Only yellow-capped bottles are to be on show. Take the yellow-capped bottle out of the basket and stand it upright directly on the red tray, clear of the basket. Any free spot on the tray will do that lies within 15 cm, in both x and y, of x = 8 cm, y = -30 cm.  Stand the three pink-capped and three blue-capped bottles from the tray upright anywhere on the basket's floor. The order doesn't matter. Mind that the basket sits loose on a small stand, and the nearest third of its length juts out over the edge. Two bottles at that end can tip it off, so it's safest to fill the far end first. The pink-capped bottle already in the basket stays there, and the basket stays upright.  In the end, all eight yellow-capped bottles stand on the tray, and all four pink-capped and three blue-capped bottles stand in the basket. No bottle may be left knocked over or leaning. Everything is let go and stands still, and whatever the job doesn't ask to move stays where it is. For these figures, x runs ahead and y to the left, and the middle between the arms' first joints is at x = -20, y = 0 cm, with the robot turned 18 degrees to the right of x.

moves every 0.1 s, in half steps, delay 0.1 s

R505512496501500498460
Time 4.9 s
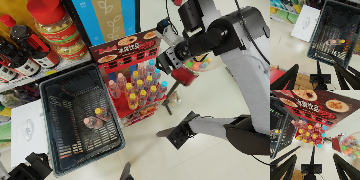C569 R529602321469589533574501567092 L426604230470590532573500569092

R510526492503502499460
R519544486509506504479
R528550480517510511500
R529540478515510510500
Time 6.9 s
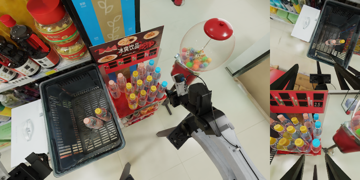C569 R545647310465560572590500544051 L426604230470590532573500569092

R498504513505504503500
R497506515505504503500
R498510513
R498512513
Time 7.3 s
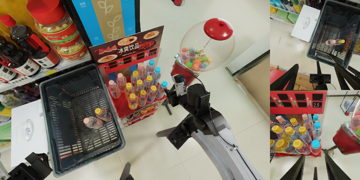C569 R544648312465557574590501543051 L426604230470590532573500569092

R499510512
R502506508
R503502507
R501498506
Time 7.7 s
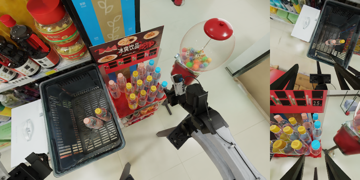C569 R544650313465558574590501543051 L426604230470590532573500569092

R501496506
R501498506
R501496506
R499496504
R499496504
R501496506
R503496507
R501496506
R499496504
R501496506
R501496506
R501496506
R501496506
R501496506
R501496506
R501496506
R501496506
R501496506
R501496506
R499496504
R499496504
R501496506
R497504515
R491514521501500498500
R490524527
R492526526499502497500
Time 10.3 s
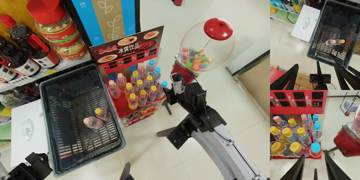C569 R543651315464557574590501543051 L426604230470590532573500569092

R493522524
R496518521
R496514517
R499508512
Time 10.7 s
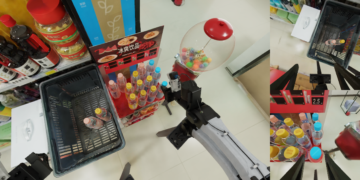C569 R541655319465557574590501543051 L426604230470590532573500569092

R499508512
R498506513
R497510515
R498512513
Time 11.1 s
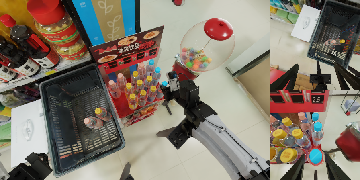C569 R541656320465557574590501543051 L426604230470590532573500569092

R501508510
R501504506
R501496506
R501496506
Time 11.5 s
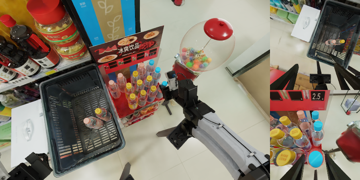C569 R540658321465558573590501543051 L426604230470590532573500569092

R501496506
R501496506
R501496506
R501496506
R502496504
hold
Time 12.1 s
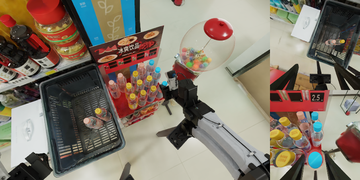C569 R540658322465557574591500542051 L426604230470590532573500569092

hold
hold
R500498500502502501461
R500498500502502501461
R500498500502500501482
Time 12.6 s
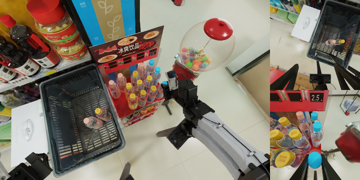C569 R541658322466557574591500542030 L426604230470590532573500569092

R500498500502500501484
R500498500502500501484
R500498500502500501484
R494456513513500506490
R489414524521500512490
R490400529519502510490
R488388536518502509490
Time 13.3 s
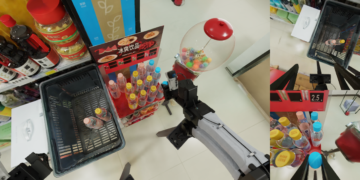C569 R541658322466558574591500542028 L426604230470590532573500569092

R488356543519504510490
R492330545522506510490
R493354539524506511490
R502338533526508512490
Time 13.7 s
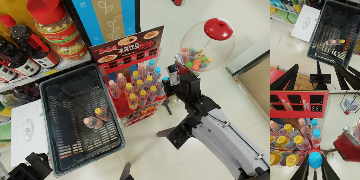C569 R540647324467559574591500541028 L426604230470590532573500569092

R511324524519510510490
R509344523519508510490
R503322524527506513490
R506314513521506512490
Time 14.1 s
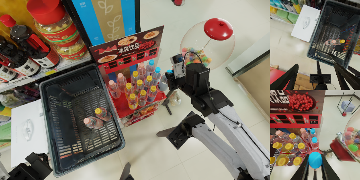C569 R541632326469559575592499539028 L426604230470590532573500569092

R505346511519504510490
R492330512524500511490
R485320504521496512490
R486346503519496510490
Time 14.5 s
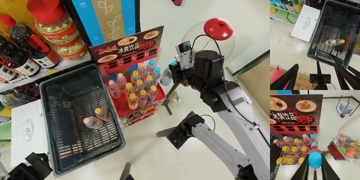C569 R542615326470559575593499538028 L426604230470590532573500569092

R462342499523486513490
R443342484519478510490
R451366487518480512490
R448382485522480514490
